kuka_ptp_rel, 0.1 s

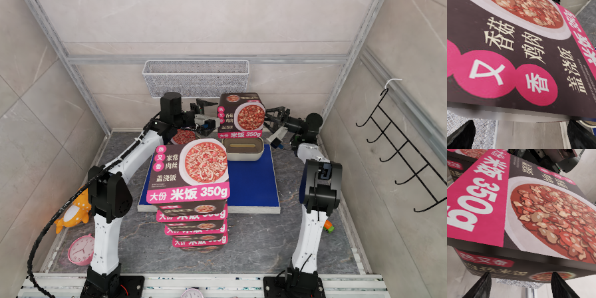R joints -9 128 97 61 -80 -78, 535 -223 303, 31 95 9, -29 0 96, 58. L joints -24 125 120 -10 37 76, 531 -35 312, 47 -85 -22, -46 -3 -89, 88. Camera -110 -73 875, 64 1 -77, 1 -100 0

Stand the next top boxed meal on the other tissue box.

R: PTP_REL {A1 -0.34, A2 1.86, A3 -0.30, A4 2.84, A5 0.71, A6 0.09}
R: GRIP(58.2)
L: PTP_REL {A1 -0.48, A2 0.76, A3 -0.91, A4 1.46, A5 -1.89, A6 0.71}
L: GRIP(87.6)
